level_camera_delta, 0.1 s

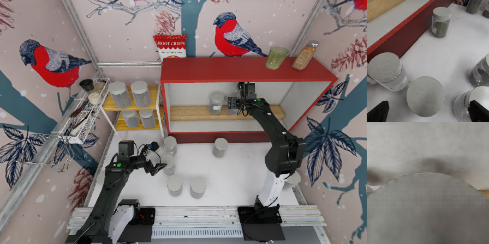R 313 614 671, 2 64 77, 100 -2 -1, 80. L -115 690 349, 74 51 43, 51 -1 -86, 92. Camera 883, 0 76 65, 100 0 0

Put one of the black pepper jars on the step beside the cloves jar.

R496506519502495502494 L500500500
